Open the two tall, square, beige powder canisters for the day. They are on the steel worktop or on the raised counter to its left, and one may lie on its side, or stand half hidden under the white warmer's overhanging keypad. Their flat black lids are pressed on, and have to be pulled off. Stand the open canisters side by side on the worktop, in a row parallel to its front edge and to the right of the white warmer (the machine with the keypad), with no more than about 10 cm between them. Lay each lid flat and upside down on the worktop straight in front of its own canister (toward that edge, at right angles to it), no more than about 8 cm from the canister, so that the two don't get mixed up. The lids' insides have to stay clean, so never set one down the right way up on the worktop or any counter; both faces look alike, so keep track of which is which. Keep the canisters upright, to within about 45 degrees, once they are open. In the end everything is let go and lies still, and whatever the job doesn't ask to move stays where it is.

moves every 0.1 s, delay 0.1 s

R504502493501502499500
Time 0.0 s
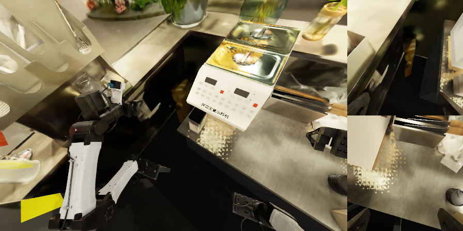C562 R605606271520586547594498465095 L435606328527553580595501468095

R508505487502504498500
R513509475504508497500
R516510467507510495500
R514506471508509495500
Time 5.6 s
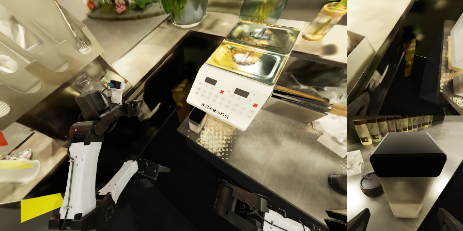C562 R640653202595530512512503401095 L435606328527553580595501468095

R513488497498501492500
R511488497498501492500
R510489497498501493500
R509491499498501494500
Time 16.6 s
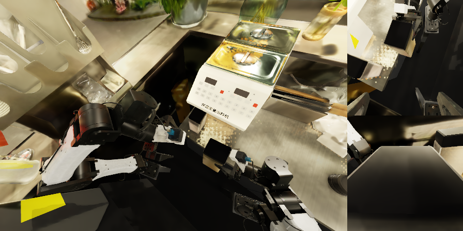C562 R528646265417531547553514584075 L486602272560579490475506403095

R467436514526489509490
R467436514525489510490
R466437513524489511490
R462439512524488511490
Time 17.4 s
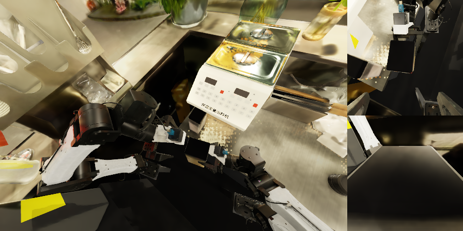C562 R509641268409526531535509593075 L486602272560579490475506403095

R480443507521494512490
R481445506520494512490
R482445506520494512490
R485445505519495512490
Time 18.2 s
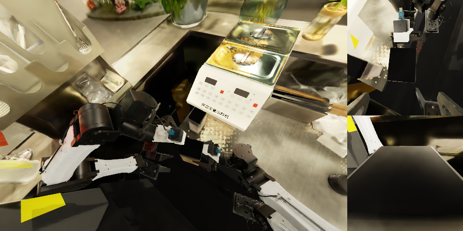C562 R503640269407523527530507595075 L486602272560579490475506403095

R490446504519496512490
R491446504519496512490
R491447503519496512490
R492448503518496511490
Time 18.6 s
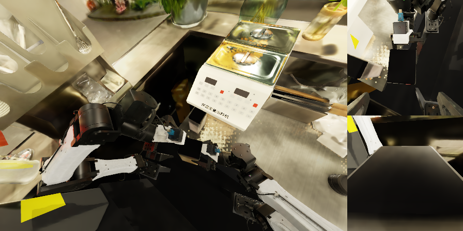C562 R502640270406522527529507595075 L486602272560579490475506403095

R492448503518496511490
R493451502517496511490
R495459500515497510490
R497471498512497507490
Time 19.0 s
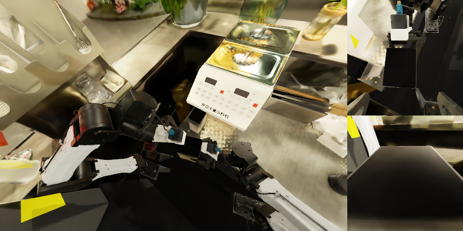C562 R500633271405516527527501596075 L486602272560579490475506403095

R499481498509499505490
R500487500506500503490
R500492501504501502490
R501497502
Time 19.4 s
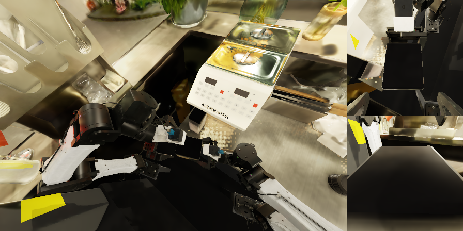C562 R499627270404509525525495597075 L486602272560579490475506403095

R501500502
R501502502
R501503502
R501503502
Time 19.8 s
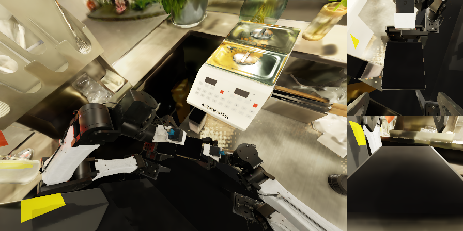C562 R499626270404508525525494597075 L486602272560579490475506403095

R501503502
R501503502
R501503502
R501503501
R500502501
R500502501
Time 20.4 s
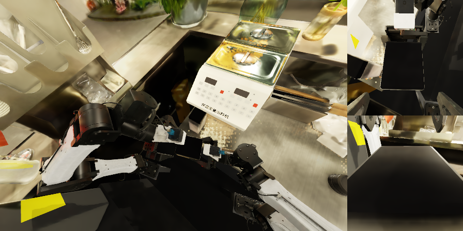C562 R499626271404508526525494597075 L486602272560579490475506403095

R500502500
R500502500
R500502500
R500502500 L506506500
R500502500 L512511500
R500502500 L518519500
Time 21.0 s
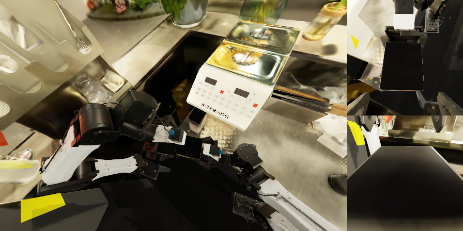C562 R499626271404508526526494596075 L487603271560579490475506403095

R500502500 L521522500500500499500
L522522501
L521519501
L518512502501498497500
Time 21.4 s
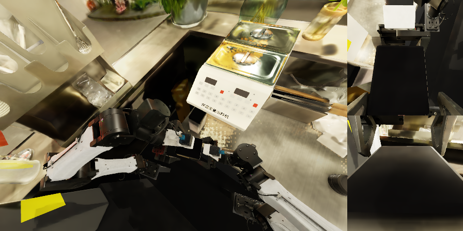C562 R499626271404508526526494596075 L492611270558580488473505404095

L515508502501498497500
L510504503501498498500
L506502503
L503501502
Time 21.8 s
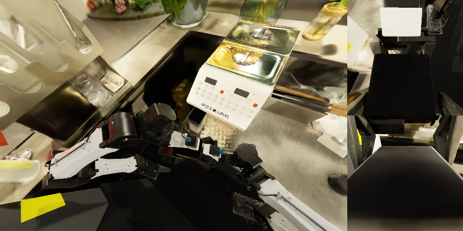C562 R499626271404508526526494596075 L496614270560579489474506404095

L501502501
L501502501500500500460
L501502501500500500460
L500502500500500500460
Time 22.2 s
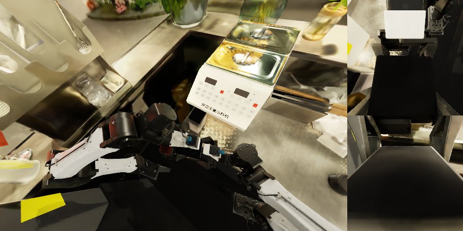C562 R499627271404508526526494596075 L496614271561579490474507404077

L500502500500500500460
L500502500500500500460
L500501500500500500460
L501494499502500500490
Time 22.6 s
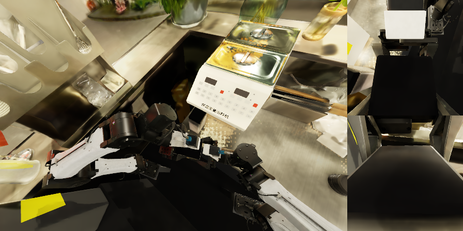C562 R499627271404509526526494596075 L496614271561579490474507404076

L501487498504499500490
L501479497506499500490
L501472496508499500490
R501503501 L500467496508500499490
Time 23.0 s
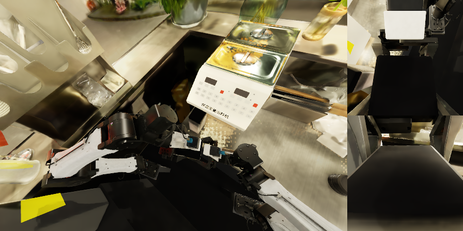C562 R499625271404506525525492597075 L496612270559580493475510404076

R501507501496501498490 L499464495508500497490
R501512500494501497490 L498462495508500496490
R501518500492501496490 L497461494508500495490
R501522500491501495490 L496464494506500494490
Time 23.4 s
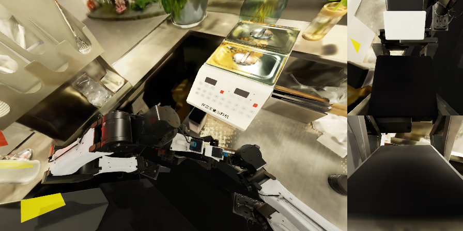C562 R499620270403501525524486596075 L497607269555583499475515404076

R501526501489501494490 L496466495505500493490
R501529501488501494490 L496469497504501492490
R501529501488501494490 L497470498504501491490
R502528501489501494490 L497470498503502490490
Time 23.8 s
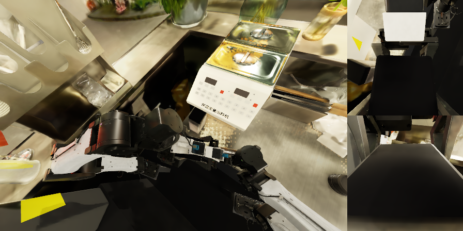C562 R499619270403500524524485596075 L496606268552585502476517404076

R502525501490501494490 L497469498503502489490
R502510500497501498490 L498470497503502489490
R497473500510499505490 L499479497502502492490
R494448502521497511490 L499489497501502496490
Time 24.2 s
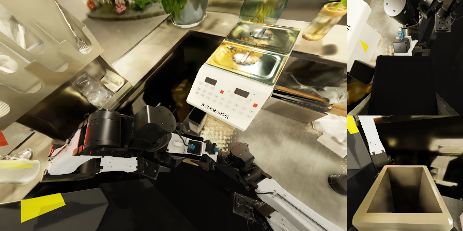C562 R501640270406523526528509595075 L496599268558581504477521405076

R494445502522496512490 L500497499
R494448503521496512490 L500501499
R494456501519496510490
R496468500515497508490
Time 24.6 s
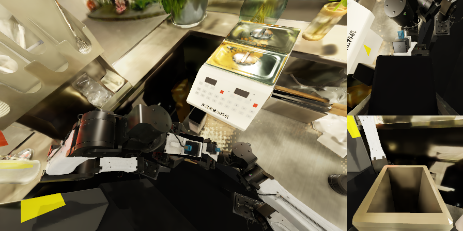C562 R500632271405515526526502596075 L496597268560580504476523405076

R498480500510499505490
R499488501507500504490
R500492502506501502490
R501494502504501502490
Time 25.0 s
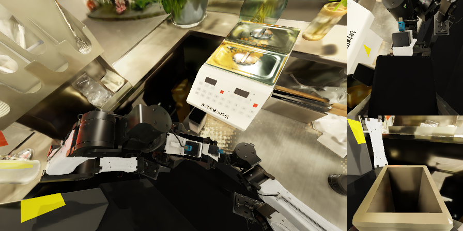C562 R499627270404510525525496597075 L496597268560580504476522406076

R501498502
hold
R500503501
R500504501
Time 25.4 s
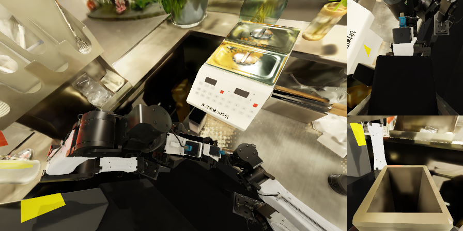C562 R499626270403507525525493597075 L496597268560580504476522406076

R500504501
R501505501
R501504501
R501504501
R500504500
R500504500
R509507503498504499490 L501501501502502498490
R518510505498506499490 L503500501504503496490
R530514506497510499490 L506500502507506493490
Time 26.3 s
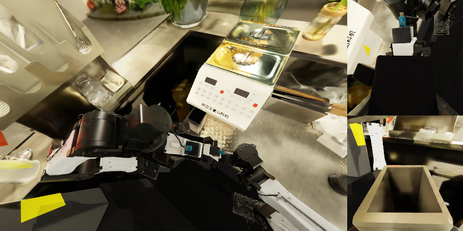C562 R501627271404508527527494596075 L496598268560580504475523406076

R539513508497514499490 L508498503509507490490
R537510506498513500490 L508495503510508489490
R537510506498514500490 L510493503511508487490
R538513505496514500490 L512492504512509486490
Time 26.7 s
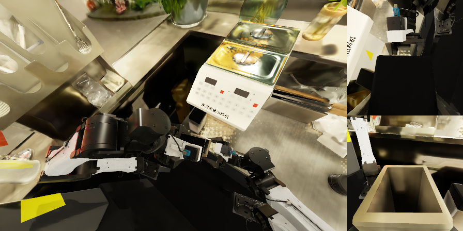C562 R513630274409509541541495591075 L497599268566575505470531410076

R542516506495515500490 L513493504513509485490
R529512504496511500490 L512492503510507488490
R529512504495511500490 L513490502511507487490
R532512505495513500490 L514490503512508485490
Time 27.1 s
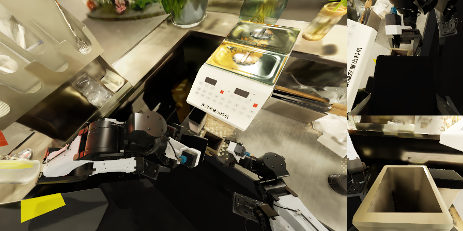C562 R524633276417509555554496584075 L499599268572569506467541415076

R535513504494514500490 L512493503513508485490
R540513506494517500490 L513491502515510484490
R540513507494518500490 L515487501516511482490
R534513505493516501490 L514487501514509483490
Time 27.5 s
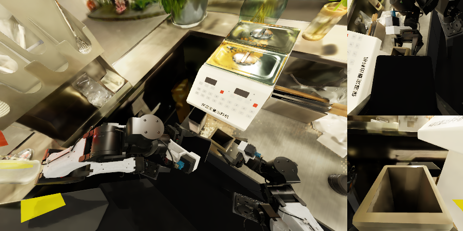C562 R536634279427510568568496574075 L502600269579561506465554423076

R536513505493517501490 L514487500515510482490
R539512505492519501490 L515486500517510481490
R531511504493516501490 L512487501514509483490
R533511504493518501490 L513486500516509482490
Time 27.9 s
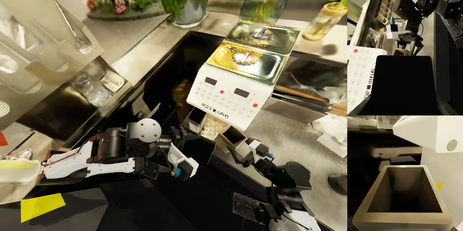C562 R550635281444512582583498556075 L506601268587549505465569436076

R536512503492520502490 L514485500517510480490
R542512501492524502490 L514487498520511478490
R546511502492527502490 L513486497521512477490
R546511502493528502490 L513483496522512475490
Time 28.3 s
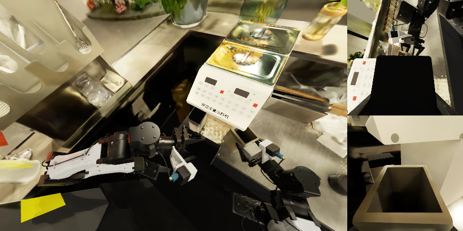C562 R560635282460514591592499540075 L509602267592538502468580449076

R545512502493528502490 L512480495522512474490
R547513504494529502490 L510480493523512474490
R549511505495529502490 L508479493523512474490
R551507510496529502490 L505479492522511474490
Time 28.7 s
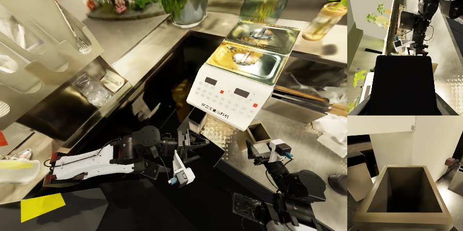C562 R572637283486519597599500514075 L513603266597522495478592468076

R552503515497528501490 L503480492521510475490
R543495515500523500490 L501481492518508479490
R544482516505520498490 L500482493516507480490
R547469517510519497490 L500485494516506481490
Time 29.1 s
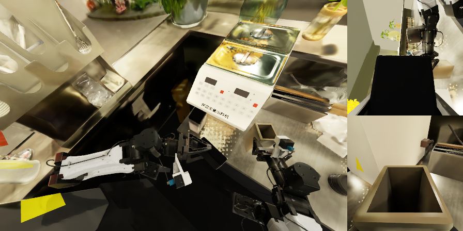C562 R586649285512534593599502487075 L515601263599504486494599488076

R552461522512520495490 L500491494515506483490
R553460522513519494490 L499494494515506484490
R552463520512518494490 L498493494515506484490
R552467518511517495490 L497493494515506484490
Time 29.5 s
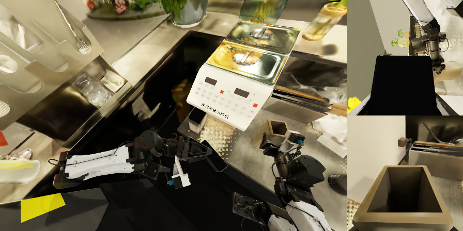C562 R601647289529532590595501469075 L516601261598494479506600501076

R541469515511513495490 L497493495512504486490
R541471514511512495490 L496494495512504486490
R543473514511512495490 L495495494512504486490
R549474516510513495490 L494498494513504486490
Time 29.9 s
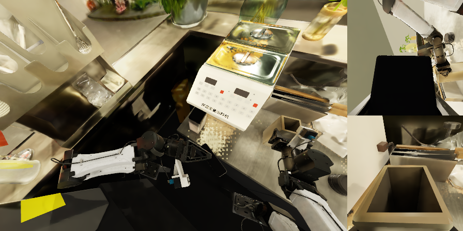C562 R612647291540532586591500458075 L516600259595487473516598510076

R541473514510511495490 L495498495511503488490
R541474512510510494490 L494497495511503487490
R543476511511510494490 L493497495512503486490
R547481512510511494490 L493500494513503486490
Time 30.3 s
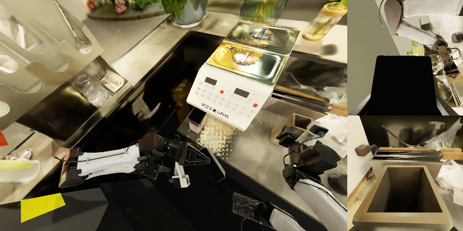C562 R624648294550531581585499448075 L516601257592481466527594519076

R536480510509508495490 L493499496510502489490
R529484509509506494490 L492498495510502488490
R524485509510505494490 L492498495510503488490
R523487510510504494490 L493502496510502490490
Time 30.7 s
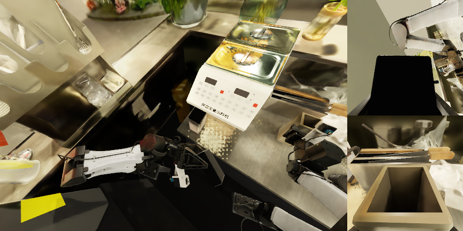C562 R634651295557530577581499441075 L515601254588476459537589527076

R517491508509503495490 L494502497509502491490
R511495505507502495490 L493501497508501491490
R507498503505501496490 L494502498507501492490
R505498502504501497490 L495503500504500495490
